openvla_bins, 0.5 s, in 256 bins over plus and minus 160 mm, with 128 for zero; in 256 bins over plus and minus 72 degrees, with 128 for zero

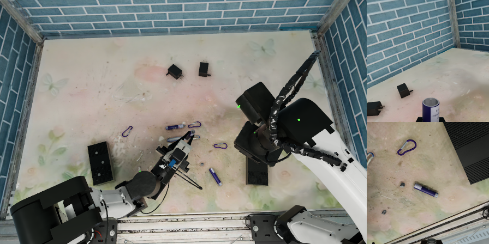R 165 76 641, -11 33 94, 83 55 -10, 7. L 16 40 691, 59 -78 22, 80 60 -1, 12. Camera 828, -2 -34 -94

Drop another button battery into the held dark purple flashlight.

59 81 127 127 118 132 0 128 128 128 128 128 128 0
